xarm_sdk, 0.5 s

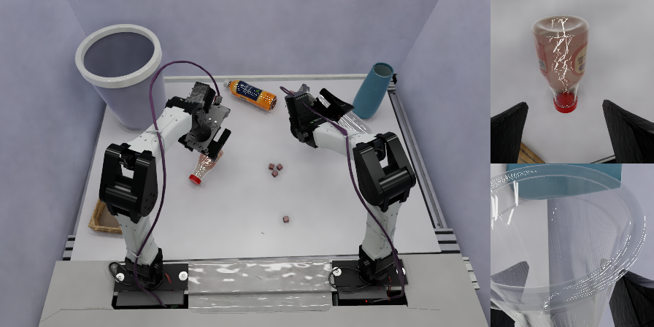R 455 -273 162, 66 -70 -27, 4 -32 95, 78. L 359 166 106, 25 -15 -96, -53 -85 0, 80. Camera -171 49 956, 50 -1 -87, -2 -100 0
right.set_servo_cartesian([455.3, -272.6, 162.3, 105.8, -10.5, 40.3])
right.set_gripper_position(766)
left.set_servo_cartesian([358.7, 166.4, 105.6, -180.0, -16.9, -32.1])
left.set_gripper_position(789)

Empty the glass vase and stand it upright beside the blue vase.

right.set_servo_cartesian([497.3, -295.3, 148.0, 105.5, -54.4, 34.4])
right.set_gripper_position(360)
left.set_servo_cartesian([358.8, 166.4, 105.6, -180.0, -16.9, -32.1])
left.set_gripper_position(780)
